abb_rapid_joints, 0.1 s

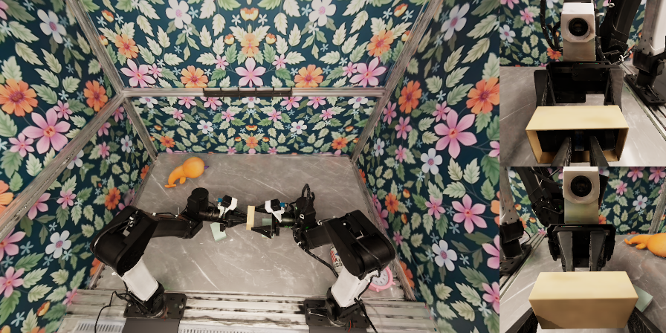R joints 22 100 29 65 -66 -5, 261 -34 156, 4 100 -5, 100 -4 -2, 75. L joints -27 99 37 47 65 13, 261 1 159, -5 -99 -12, -100 4 2, 17. Camera -103 -46 853, 67 5 -74, 4 -100 -3
T_ROB_R: MoveAbsJ [22.2,100.5,28.9,64.9,-65.6,-4.9], vmax, fine, tool0;
T_ROB_R: g_MoveTo 75.1;
T_ROB_L: MoveAbsJ [-27.2,99.3,36.9,47.0,65.3,12.9], vmax, fine, tool0;
T_ROB_L: g_MoveTo 17.3;

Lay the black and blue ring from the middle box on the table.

T_ROB_R: g_MoveTo 72.4;
T_ROB_L: MoveAbsJ [-27.1,99.6,37.0,47.3,65.3,12.8], vmax, fine, tool0;
T_ROB_L: g_MoveTo 11.8;
